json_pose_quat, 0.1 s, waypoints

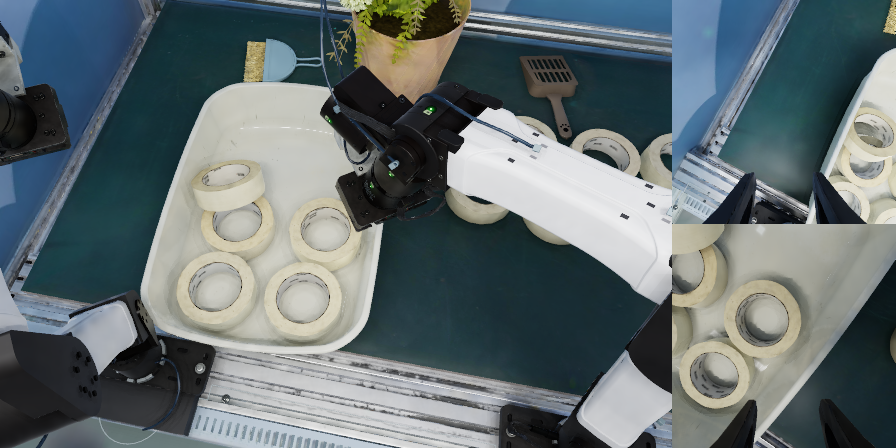R 224 19 167, 21 20 -96, 60 -80 -3, 44. L 189 420 262, 43 23 -87, 49 -87 1, 42. Camera -117 -1 746, 47 9 -88, 19 -98 0
{"right": {"position": [0.224, 0.019, 0.167], "rotation": [0.063, -0.939, -0.310, -0.134], "gripper": 0.044}, "left": {"position": [0.189, 0.420, 0.262], "rotation": [0.059, -0.936, -0.244, -0.245], "gripper": 0.042}}

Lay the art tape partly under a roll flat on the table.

{"right": {"position": [0.229, 0.064, 0.153], "rotation": [0.050, -0.945, -0.295, -0.131], "gripper": 0.045}, "left": {"rotation": [0.060, -0.936, -0.245, -0.246]}}
